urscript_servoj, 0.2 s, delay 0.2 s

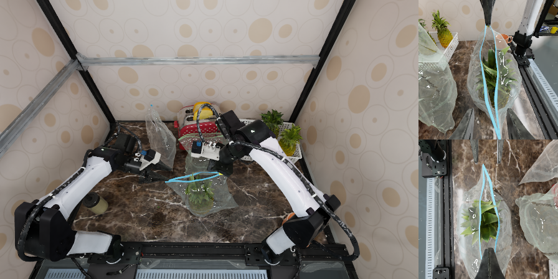R joints 36 88 102 -83 -24 -45, 220 -70 302, 1 52 -85, 100 -8 -4, 0. L joints -12 79 63 -55 66 70, 231 98 249, -7 -93 -37, -100 8 0, 39. Camera -121 -71 878, 64 1 -77, 1 -100 -1
servoj([0.6295, 1.5410, 1.7809, -1.4466, -0.4152, -0.7796]) # right
rq_move(255) # right
servoj([-0.2060, 1.3872, 1.0910, -0.9523, 1.1605, 1.2180]) # left
rq_move(149) # left

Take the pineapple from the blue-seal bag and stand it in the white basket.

servoj([0.6363, 1.5449, 1.8061, -1.4606, -0.3817, -0.7691]) # right
servoj([-0.2060, 1.3904, 1.0900, -0.9523, 1.1604, 1.2180]) # left
rq_move(145) # left
